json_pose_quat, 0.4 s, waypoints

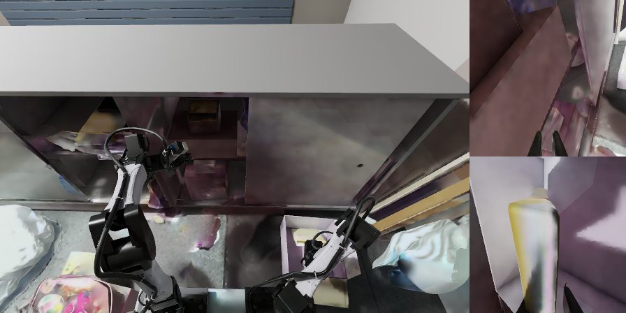R 243 -358 145, 64 -12 -76, -76 6 -65, 23. L 441 144 542, 53 -77 -37, -84 -39 -38, 8. Camera -78 -36 1148, 65 1 -76, -1 -100 -2
{"right": {"position": [0.243, -0.358, 0.145], "rotation": [0.211, -0.627, 0.698, -0.273], "gripper": 0.023}, "left": {"position": [0.441, 0.144, 0.542], "rotation": [0.153, 0.635, -0.529, 0.541], "gripper": 0.008}}

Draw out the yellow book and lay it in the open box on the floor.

{"right": {"position": [0.219, -0.346, 0.136], "rotation": [0.212, -0.637, 0.704, -0.231], "gripper": 0.064}, "left": {"position": [0.440, 0.144, 0.542], "rotation": [0.153, 0.635, -0.529, 0.542], "gripper": 0.009}}
